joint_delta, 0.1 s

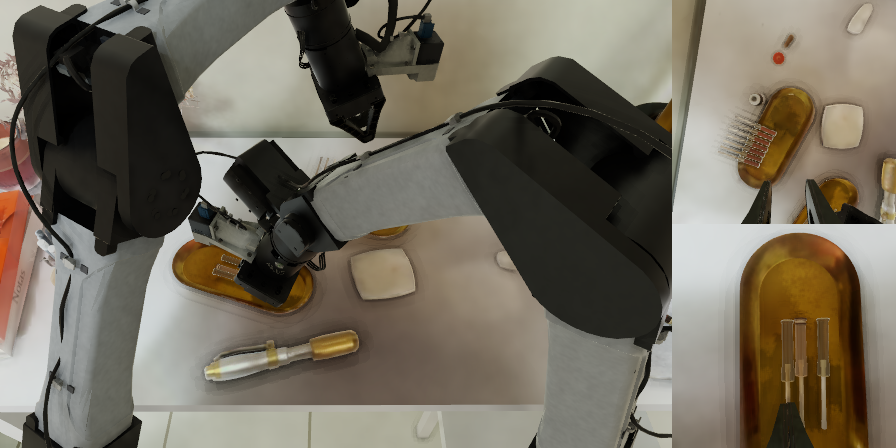R joints 49 108 61 -15 -9 -19, 258 107 26, 18 45 -88, 94 -34 2, 2. L joints -30 124 127 -79 14 45, 384 -38 186, 7 -32 -94, -97 -23 0, 25. Camera -81 -2 573, 62 0 -78, 0 -100 0

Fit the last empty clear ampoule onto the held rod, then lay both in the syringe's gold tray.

R504508507495491502498 L500500500500500500501
